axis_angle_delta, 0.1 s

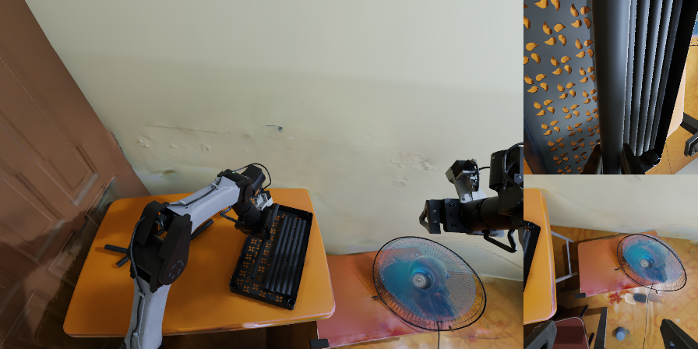R 283 -353 310, 49 -1 -87, 0 -100 1, 92. L 353 50 80, -10 -44 -89, -22 -86 45, 16. Camera -85 34 819, 68 4 -73, 6 -100 0

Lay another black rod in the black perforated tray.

right position: 0.0 0.0 0.0
left position: 0.0 -1.4 -2.5; rotation: -0.82 0.48 0.30 3.3; gripper: 0.0
